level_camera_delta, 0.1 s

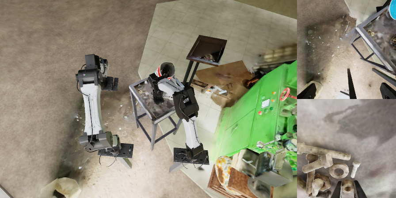R 71 975 533, 0 100 1, 9 1 -100, 18. L -213 687 478, 5 88 46, 100 -1 -9, 95. Camera 988, 1 87 50, 100 -1 0

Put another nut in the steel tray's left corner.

R502486498497500499496 L500500500
